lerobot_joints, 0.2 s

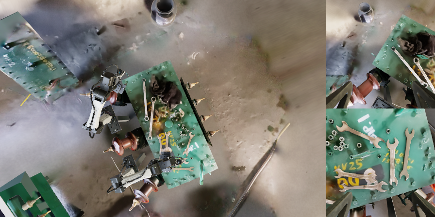R joints -2 77 65 -57 6 15, 298 -232 169, 35 -12 -93, -31 -95 0, 93. L joints 44 76 99 -83 6 11, 212 386 326, 43 27 -86, 53 -85 -1, 94. Camera 423 35 2001, -1 4 -100, 92 -40 -3
{"right_j1.pos": -1.7, "right_j2.pos": 77.1, "right_j3.pos": 65.4, "right_j4.pos": -57.5, "right_j5.pos": 6.2, "right_j6.pos": 15.3, "right_grip.pos": 99, "left_j1.pos": 44.4, "left_j2.pos": 75.9, "left_j3.pos": 98.8, "left_j4.pos": -83.0, "left_j5.pos": 6.0, "left_j6.pos": 10.9, "left_grip.pos": 100}

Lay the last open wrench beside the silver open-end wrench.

{"done": true}
